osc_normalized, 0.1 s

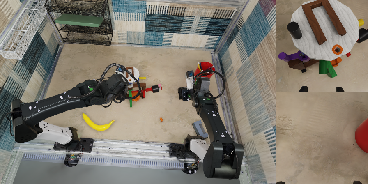R 308 -283 143, 71 13 -69, 23 -97 5, 73. L 232 59 247, 66 -25 -70, -32 -95 4, 31. Camera -184 -28 946, 49 1 -87, 6 -100 2

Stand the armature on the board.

[-0.013, -0.047, -0.009, 0.028, 0.042, -0.096, -0.65, 0.000, 0.000, 0.000, 0.000, 0.000, 0.000, 0.31]
